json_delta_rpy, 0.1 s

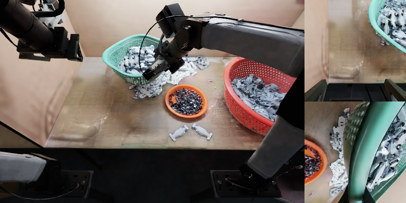R 381 -39 201, 50 28 -82, 53 65 54, 14. L 275 250 314, 45 0 -89, -2 -100 -1, 92. Camera -80 -4 568, 61 0 -79, 0 -100 0

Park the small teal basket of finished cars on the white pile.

{"right": {"position": {"x": 4.9, "y": -12.4, "z": -1.1}, "rotation": {"roll": 0.0, "pitch": -0.2, "yaw": -4.3}, "grip": 0.00}}
